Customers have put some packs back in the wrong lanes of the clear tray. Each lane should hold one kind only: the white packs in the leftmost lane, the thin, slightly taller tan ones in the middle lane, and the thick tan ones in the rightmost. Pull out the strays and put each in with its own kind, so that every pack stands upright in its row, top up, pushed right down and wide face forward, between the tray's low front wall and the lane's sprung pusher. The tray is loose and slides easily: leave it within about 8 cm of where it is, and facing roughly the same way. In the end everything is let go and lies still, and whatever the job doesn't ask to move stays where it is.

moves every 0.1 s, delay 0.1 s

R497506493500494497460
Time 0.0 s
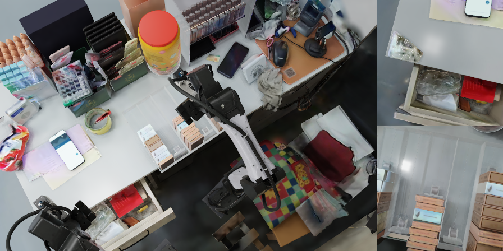C574 R508791350467589531570501571092 L421791263468588534571499570092

R493512487500487495460
R490517482500482493481
R490515481502479493500
R490513481503478494500
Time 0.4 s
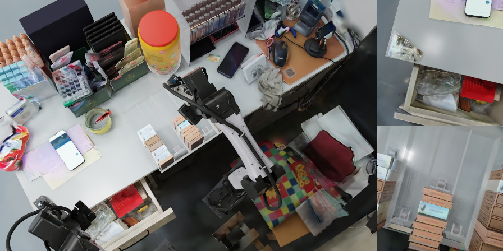C574 R506796346469592525562500579052 L421791263468588534571499570092

R490512481503478494500
R490511482503478494500
R490512483503478494500
R489514483503478494500
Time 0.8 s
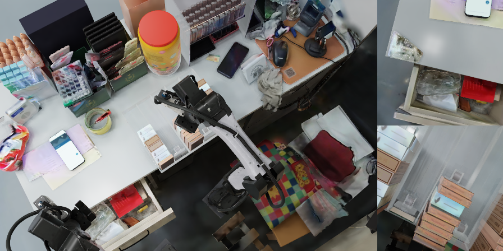C574 R502802340472594517543497590052 L421791263468588534571499570092

R488516484502478493500
R488516484502478494500
R489517484502479493500
R489518484501478493500
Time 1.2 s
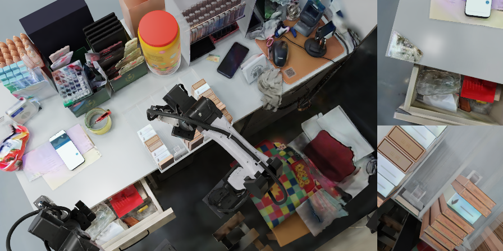C574 R499808333477597510519494598052 L421791263468588534571499570092

R488518485501478493500
R488518485501478493500
R488517484501478493500
R488517484501479494500
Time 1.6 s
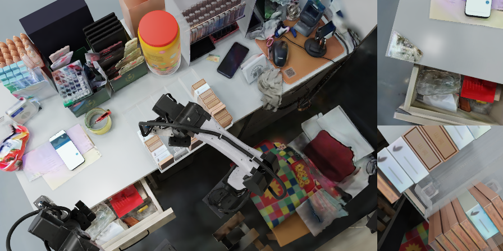C574 R496813328482598505499494600052 L421791263468588534571499570092

R488517484501479494500
R489518484501479493500
R489518484501478493500
R489518484501478493500
